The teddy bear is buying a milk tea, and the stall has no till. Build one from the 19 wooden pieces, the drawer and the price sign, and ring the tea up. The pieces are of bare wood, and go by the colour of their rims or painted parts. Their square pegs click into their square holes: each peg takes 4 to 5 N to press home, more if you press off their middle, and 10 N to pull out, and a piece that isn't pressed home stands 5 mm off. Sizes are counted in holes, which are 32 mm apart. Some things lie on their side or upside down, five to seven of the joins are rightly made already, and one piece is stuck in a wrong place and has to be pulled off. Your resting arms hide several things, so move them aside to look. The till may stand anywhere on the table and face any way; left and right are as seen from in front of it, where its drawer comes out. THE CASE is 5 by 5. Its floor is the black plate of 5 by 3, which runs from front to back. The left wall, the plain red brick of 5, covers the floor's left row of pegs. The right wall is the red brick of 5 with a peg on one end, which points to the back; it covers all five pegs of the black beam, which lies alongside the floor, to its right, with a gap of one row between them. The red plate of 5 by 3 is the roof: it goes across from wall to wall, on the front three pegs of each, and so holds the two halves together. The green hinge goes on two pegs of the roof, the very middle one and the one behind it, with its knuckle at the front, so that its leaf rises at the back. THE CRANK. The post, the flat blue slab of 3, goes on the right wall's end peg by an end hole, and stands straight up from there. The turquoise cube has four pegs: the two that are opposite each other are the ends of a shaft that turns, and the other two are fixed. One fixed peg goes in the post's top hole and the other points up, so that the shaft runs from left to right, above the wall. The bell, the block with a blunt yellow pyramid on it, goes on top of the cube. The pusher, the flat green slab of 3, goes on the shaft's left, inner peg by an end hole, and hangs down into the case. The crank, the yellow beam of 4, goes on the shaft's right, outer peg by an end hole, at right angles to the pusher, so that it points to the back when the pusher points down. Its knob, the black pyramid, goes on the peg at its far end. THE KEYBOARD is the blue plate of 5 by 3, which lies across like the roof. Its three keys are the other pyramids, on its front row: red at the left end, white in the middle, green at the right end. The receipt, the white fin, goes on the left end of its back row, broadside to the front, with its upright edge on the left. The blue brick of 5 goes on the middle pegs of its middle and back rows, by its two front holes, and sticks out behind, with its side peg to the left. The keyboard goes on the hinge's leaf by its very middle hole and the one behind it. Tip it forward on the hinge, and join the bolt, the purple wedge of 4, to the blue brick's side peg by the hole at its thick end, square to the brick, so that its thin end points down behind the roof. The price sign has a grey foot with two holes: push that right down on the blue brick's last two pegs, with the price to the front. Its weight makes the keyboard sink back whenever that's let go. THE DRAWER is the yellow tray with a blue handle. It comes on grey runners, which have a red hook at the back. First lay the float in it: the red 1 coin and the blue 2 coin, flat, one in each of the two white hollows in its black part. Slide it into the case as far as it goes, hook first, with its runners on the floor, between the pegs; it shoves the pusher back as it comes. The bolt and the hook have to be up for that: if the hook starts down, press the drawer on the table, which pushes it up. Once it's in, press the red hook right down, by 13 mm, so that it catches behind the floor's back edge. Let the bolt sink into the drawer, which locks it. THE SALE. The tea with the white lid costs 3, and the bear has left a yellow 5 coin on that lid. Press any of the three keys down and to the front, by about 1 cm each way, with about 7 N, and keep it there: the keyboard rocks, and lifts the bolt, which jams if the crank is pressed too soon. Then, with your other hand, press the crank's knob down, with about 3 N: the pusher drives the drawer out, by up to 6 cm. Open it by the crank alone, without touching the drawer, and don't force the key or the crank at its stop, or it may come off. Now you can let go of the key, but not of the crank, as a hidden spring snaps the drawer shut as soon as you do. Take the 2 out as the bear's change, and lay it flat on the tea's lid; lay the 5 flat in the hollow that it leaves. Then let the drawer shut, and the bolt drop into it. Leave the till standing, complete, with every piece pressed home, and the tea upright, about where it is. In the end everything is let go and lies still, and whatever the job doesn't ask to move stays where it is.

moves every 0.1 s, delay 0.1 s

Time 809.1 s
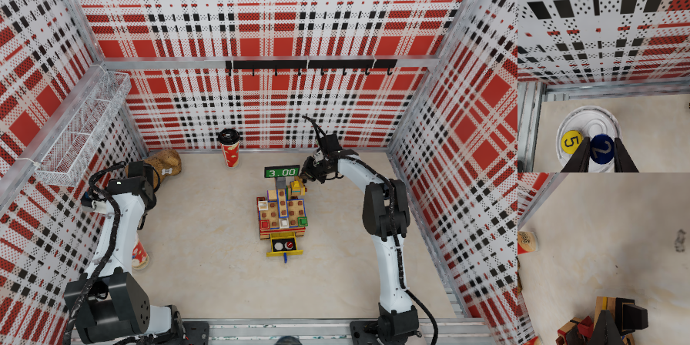C550 R543703419448578534577561479000 L399665342431572503507502600022

L500505500
L500505500
L500504500503500501490
L500501500503499501490
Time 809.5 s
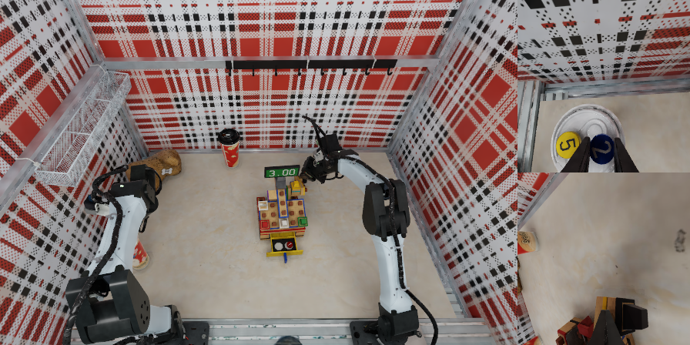C550 R543703419448578534577561479000 L399669341431572502507504600022

L500497500503499501490
L500495500503499501490
L500495500503500501490
L500495500503500501490
L500495499
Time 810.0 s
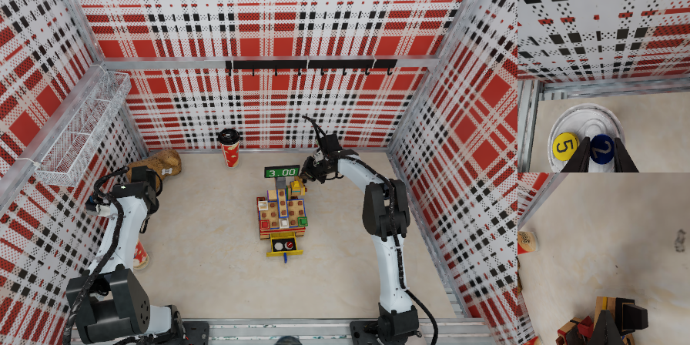C550 R543703419448578534577561479000 L399669342431572502507503600022

L500495499
L500495498
L500495498
L500495498
L500494498
L500494498
L500495498
L500495498
L500495498
L500494498
L500494498
L500495498
L500496499
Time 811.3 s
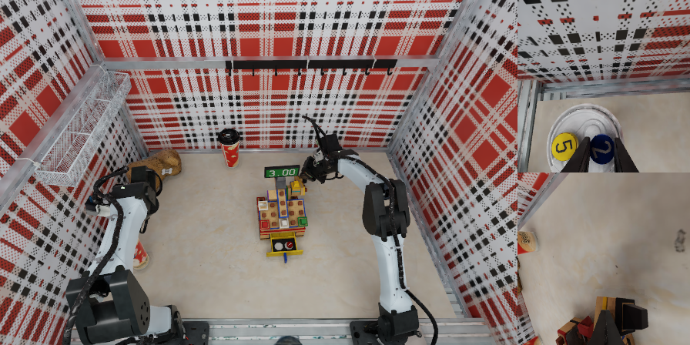C550 R543703419448578534577561479000 L399669342431572503507502600022

L500496499
L500496499
L500496499
L500496499
L500496499
L500496499
L500497499
L500498500
hold
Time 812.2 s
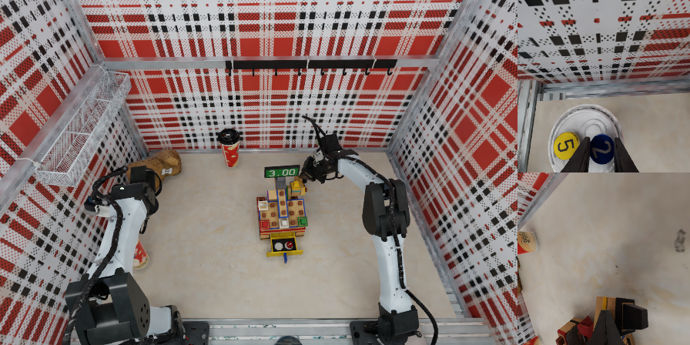C550 R543703419448578534577561479000 L399668342431572504507501600022

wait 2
L500502500
L500504500
L500506500
L499507500
L499507501
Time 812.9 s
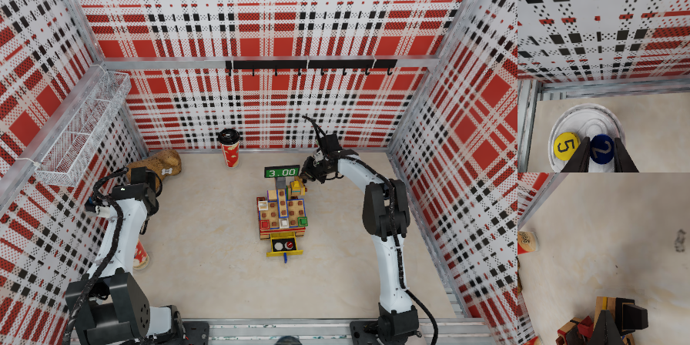C550 R543703419448578534577561479000 L399669341431572504507502600022

L499507501
L499506501
L499505501501499500490
L499504501
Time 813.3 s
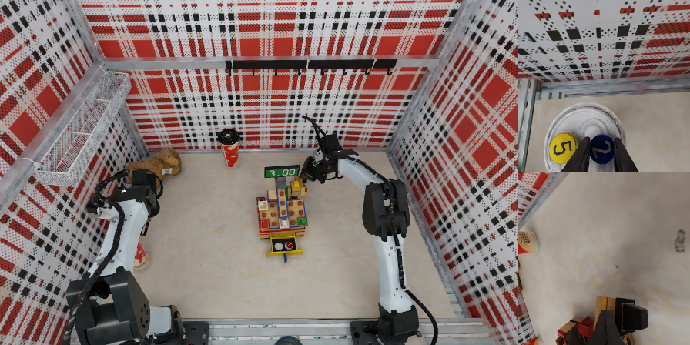C550 R543703419448578534577561479000 L399671341431572504507501600022

L499504500
L499504500
L499503500
L499502500
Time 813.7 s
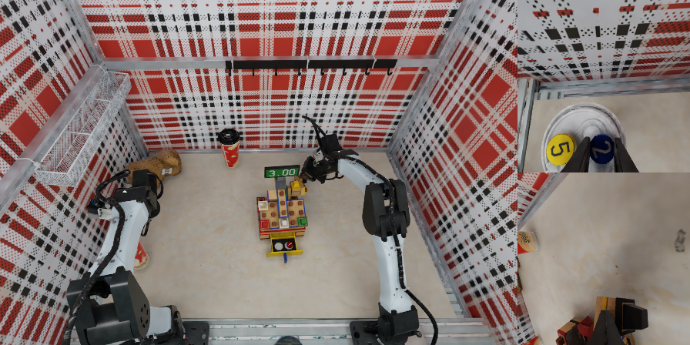C550 R543703419448578534577561479000 L399672342431572504507501600022

L499502500
L499502499
L499502499
hold
hold
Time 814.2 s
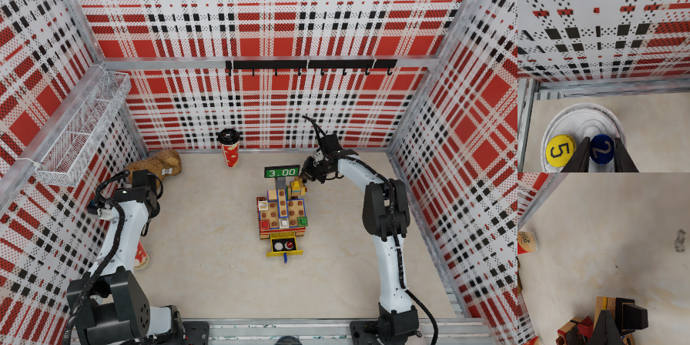C550 R543703419448578534577561479000 L398672341431572504506501600022

hold
L500501500500500500514
L500501500500500500511
L500500500500500500508
hold
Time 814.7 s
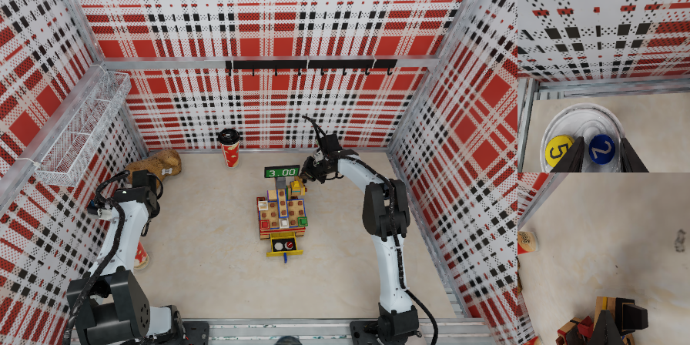C550 R543703419448578534577561479000 L398672341431572504506501600032

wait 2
L501492501
L503484501
L503474496501502500500
L502467489500504500500
L502478481499506500500
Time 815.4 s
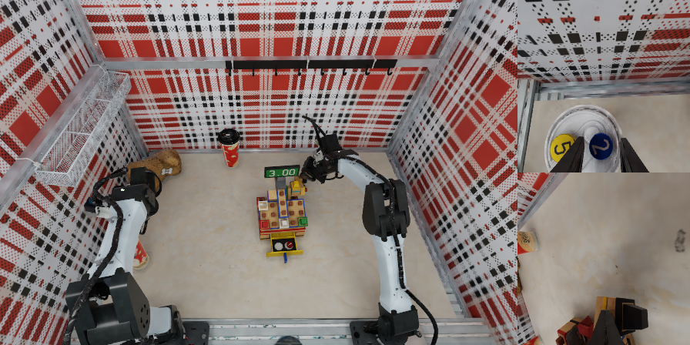C550 R543703419448578534577561479000 L398668341430572505506499600032

L501488478499508500500
L501499480498508499500
L501506484496508498500
L502505494497507498500
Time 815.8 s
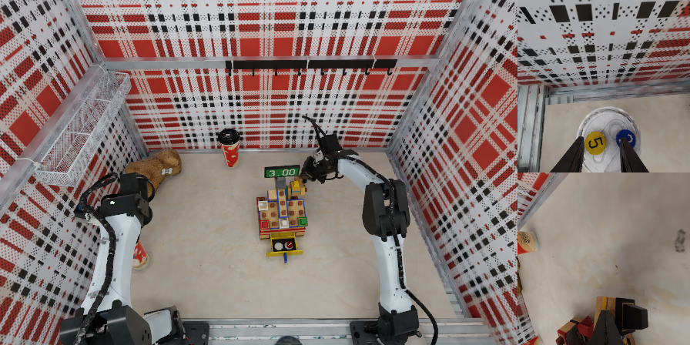C550 R543703419448578534577561479000 L398664333430571509511498599032

L502506500498506499500
L502508503499505499500
L501510503500503499500
L501510504
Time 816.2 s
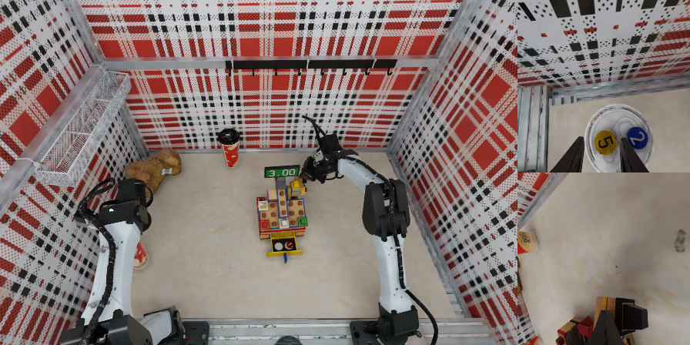C550 R543703419448578534577561479000 L398666332431572510514501599032

L501508504
L501505504
L501502504
L501500504
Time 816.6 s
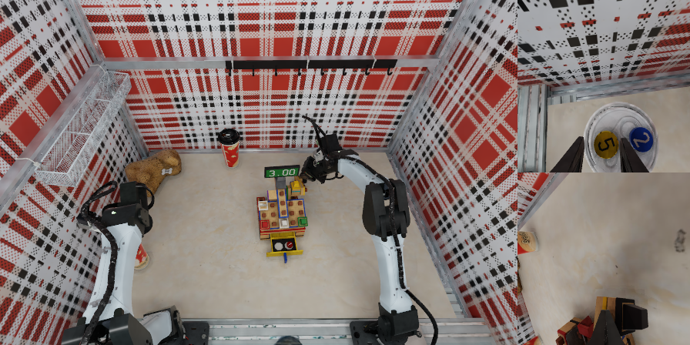C550 R543703419448578534577561479000 L398668332431572510515501599032

L501500503
L501501503
L501501502
L501501502
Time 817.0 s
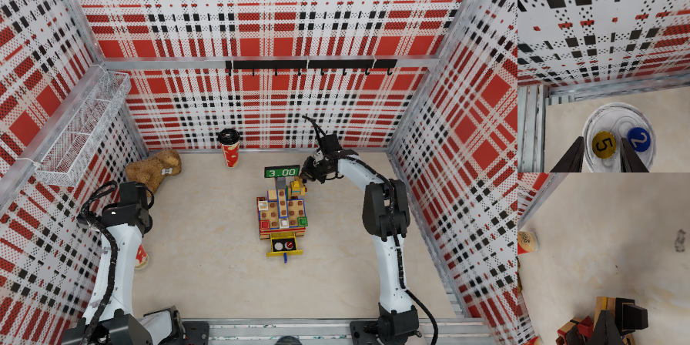C550 R543703419448578534577561479000 L398668332431572511515500599032

hold
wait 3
L501503501
L501506501
L500507501
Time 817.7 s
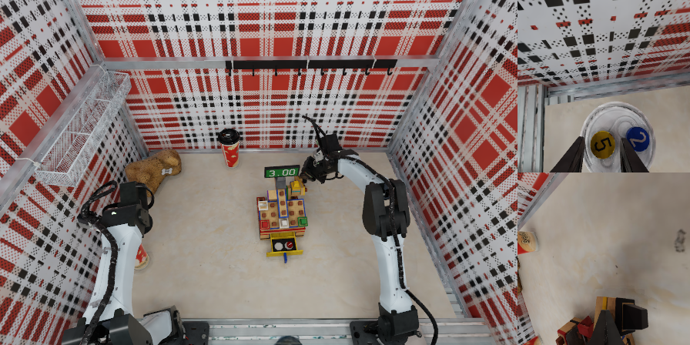C550 R543703419448578534577561479000 L399669332431572511516500599032

L500507501
L500507501
L500506501
L500505501500501500500
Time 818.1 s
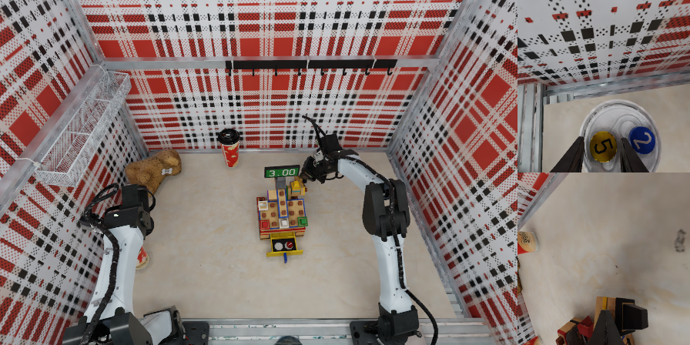C550 R543703419448578534577561479000 L399672332432572511516501599032

L499502502
hold
hold
hold
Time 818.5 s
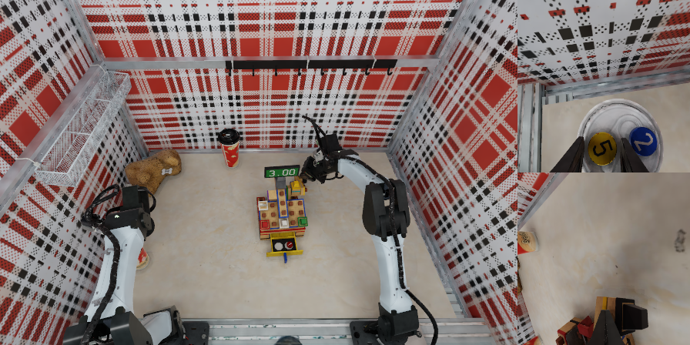C550 R543703419448578534577561479000 L399672332432572511517500599032

hold
hold
L500500500500500500479
L500500500500500500479
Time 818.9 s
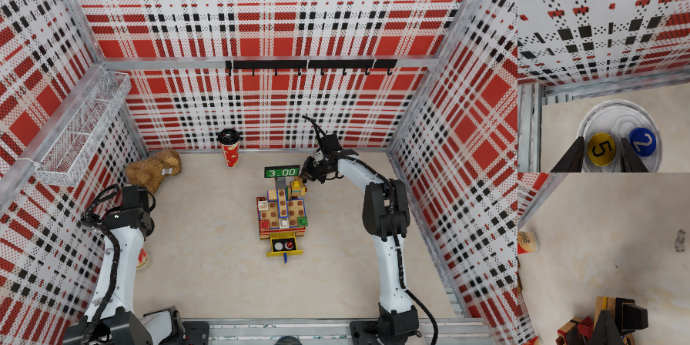C550 R543703419448578534577561479000 L398672333432572511517500599024

L500500500500500500488
L500500500500500500488
L500500500500500500488
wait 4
L501490500
L502480501
L515468502500503500490
L527460504500506500490
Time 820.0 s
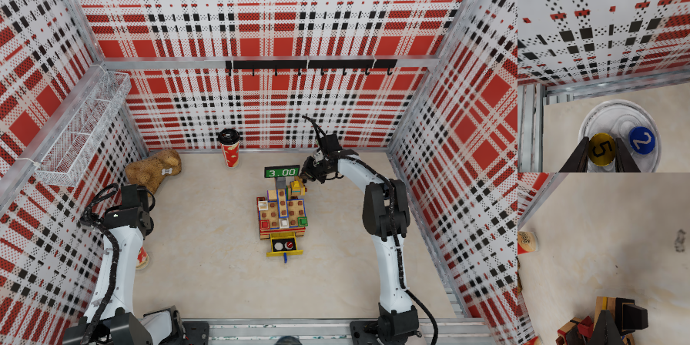C550 R543703419448578534577561479000 L399670333432572512517500599024

L538476504499510500490
L540492500497511500490
L540504498496511501490
L526502496497506502490
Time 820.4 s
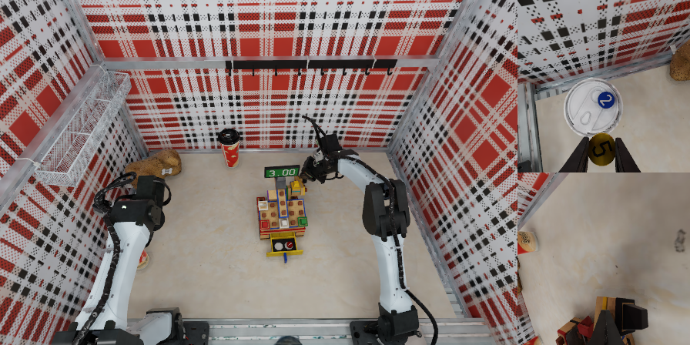C550 R543703419448578534577561479000 L412663337436573523532498595024

L524503501498506503490
L525503506499507503490
L533505513498511503490
L524504510498508503490
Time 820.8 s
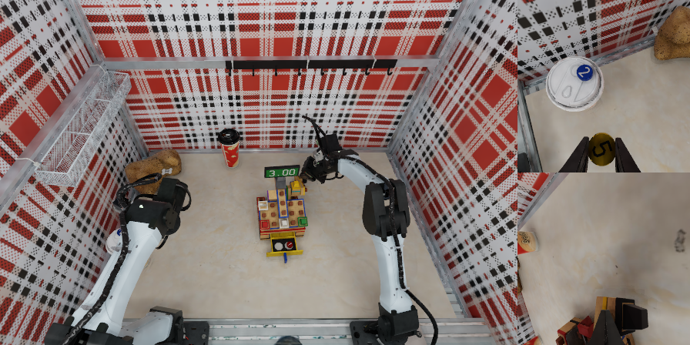C550 R543703419448578534577561479000 L423664340440574531544498590024

L524504510499507504490
L528502512501508503490
L536503515501511503490
L527501512501508503490
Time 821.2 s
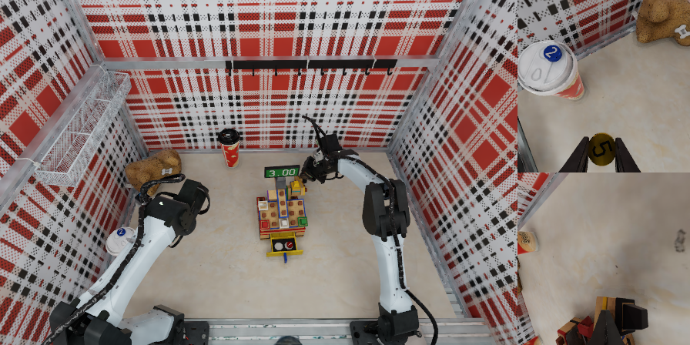C550 R543703419448578534577561479000 L433667343444575537555500584024

L528500512502508503490
L532499512503509502490
L539499514504511502490
L530498513504508502490
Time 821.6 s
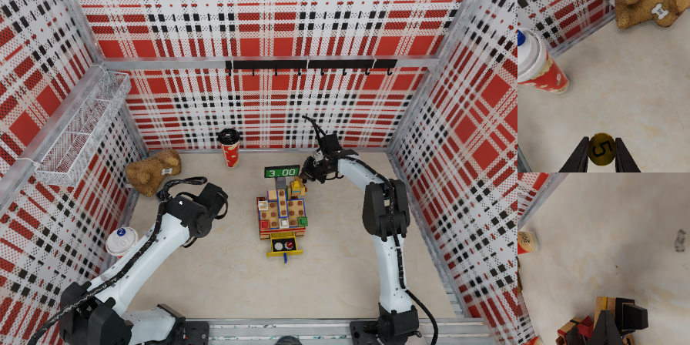C550 R543703419448578534577561479000 L446670346450575543567502574024

L530497511504508502490
L534498509504509502490
L541499509504511502490
L533499508504508501490
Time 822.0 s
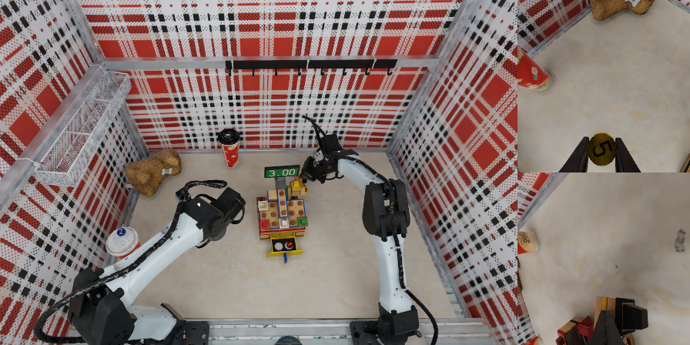C550 R543703419448578534577561479000 L456672348455575549574502567023

L532499506504507501490
L535499505504508501490
L542501503504510501490
L533500503504508501490
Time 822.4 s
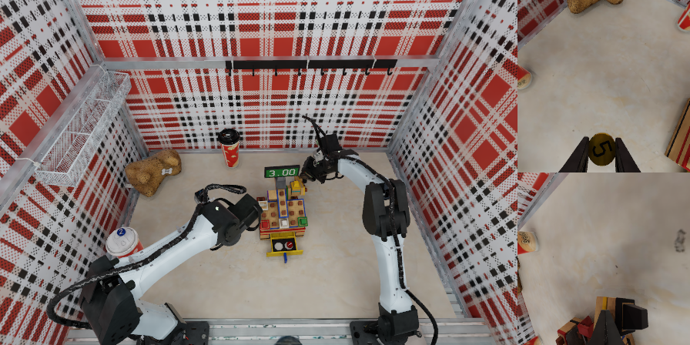C550 R543703419448578534577561479000 L467674348461575554582501558023

L532501502504507501490
L535501501504508501490
L542504499504509501490
L534503499504508501490
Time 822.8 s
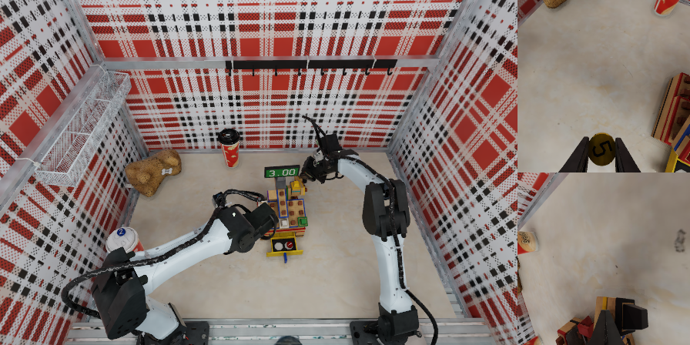C550 R543703419448578534577561479000 L478677347467574558588501548023

L533503499504507500490
L535503498504507500490
L541506496504509500490
L535505496504507500490
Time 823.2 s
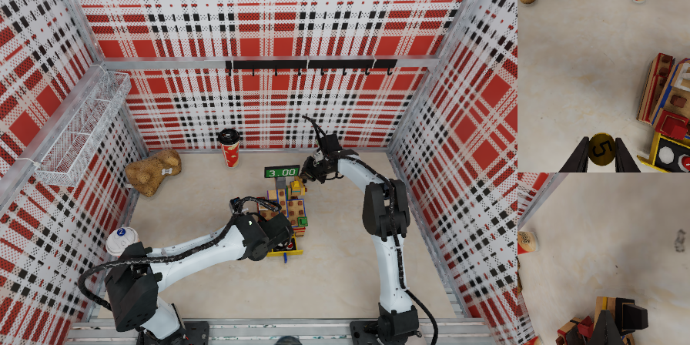C550 R543703419448578534577561479000 L489680345473574561592501539023

L533507497504506500490
L535508498504506500490
L541512497504507500490
L534509497504506500490
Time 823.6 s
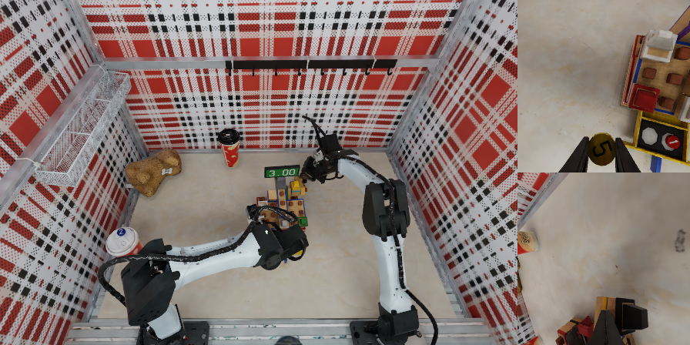C550 R543703419448578534577561479000 L502685342480574564596501529023

L533511500504505500490
L534514502504505499490
L539519502504506500490
L532516501504505500490
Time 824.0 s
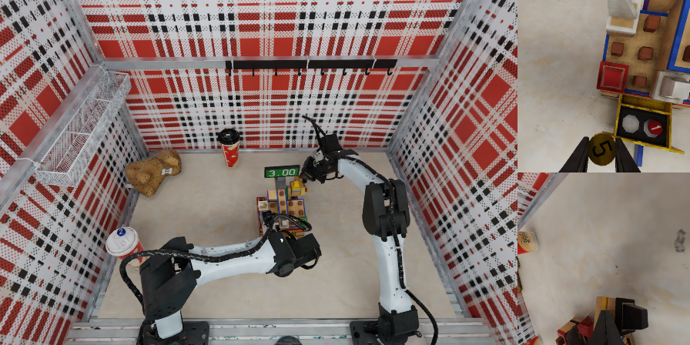C550 R543703419448578534577561479000 L510690341484574565597500524023

L525516506504504500490
L519515511504503500490
L517517513504503500490
L513518512503502501490
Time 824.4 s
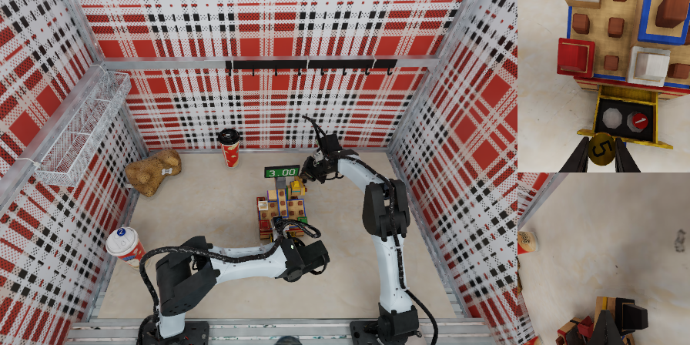C550 R543703419448578534577561479000 L517697342488574566598499519023

L509515511503501502490
L504513510502501502490
L501512509502501503490
L498511509502500503490
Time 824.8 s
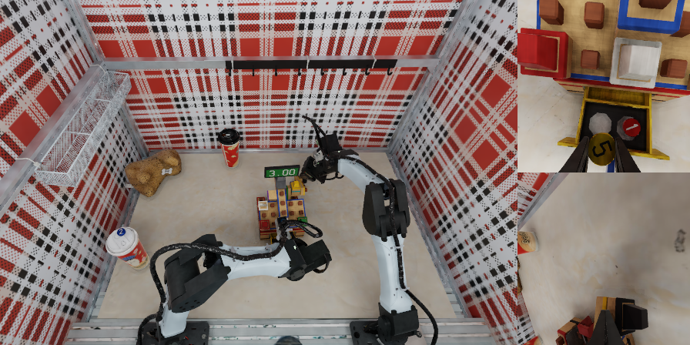C550 R543703419448578534577561479000 L520701344490573567598498517023

L497512508502500503490
L496513508501500504490
L496514507501500504490
L496512506501500504490
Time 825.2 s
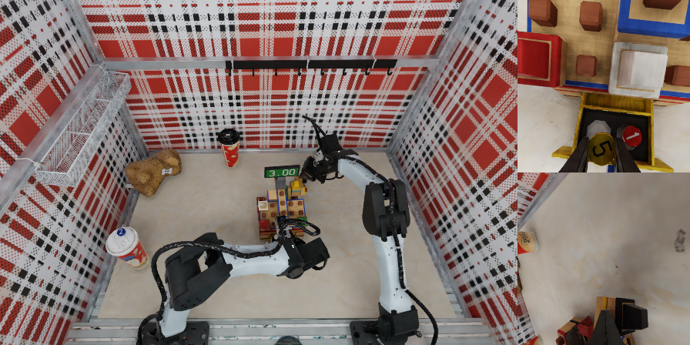C550 R543703419448578534577561479000 L520703346490573568598497517023

L496510504501500504490
L497508502501500504490
L497507501501500503490
L497507501500500504490
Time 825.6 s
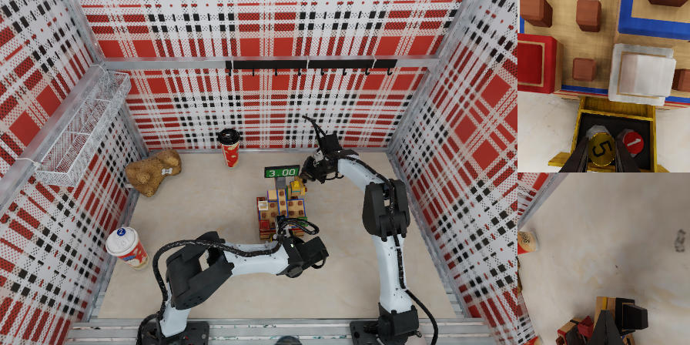C550 R543703419448578534577561479000 L520704347491572568599497517023

L496507501500500504490
L497506501500499504490
L497506501500499504490
L497506501500499504490
L497506501501499503490
